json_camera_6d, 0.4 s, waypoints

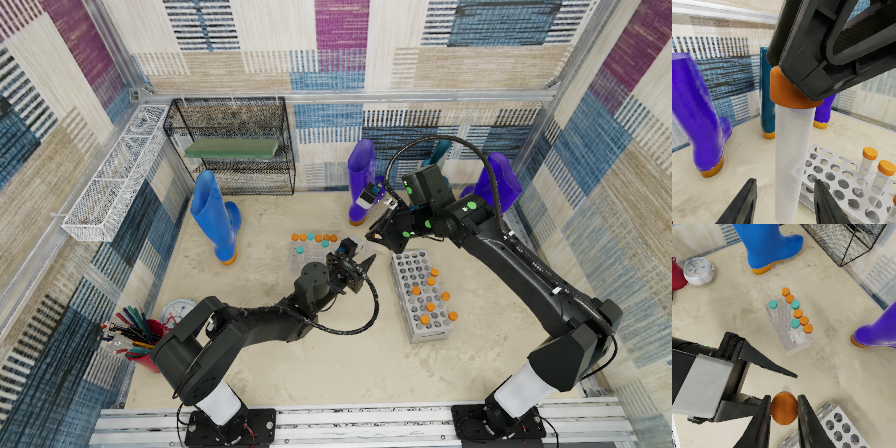R 83 21 751, -62 18 77, 48 -68 55, 20. L 74 72 820, 69 -54 47, 72 54 -43, 39. Camera 889, -1 -62 -78
{"right": {"position": [0.083, 0.021, 0.751], "rotation": [-0.620, -0.708, -0.337, 0.483, -0.683, 0.547], "gripper": 0.020}, "left": {"position": [0.074, 0.072, 0.820], "rotation": [0.018, -0.640, -0.768, 0.720, 0.541, -0.434], "gripper": 0.039}}

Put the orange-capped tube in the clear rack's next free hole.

{"right": {"position": [0.083, 0.021, 0.751], "rotation": [-0.620, -0.708, -0.337, 0.483, -0.683, 0.548], "gripper": 0.013}, "left": {"position": [0.074, 0.073, 0.821], "rotation": [0.022, -0.643, -0.766, 0.720, 0.542, -0.434], "gripper": 0.039}}
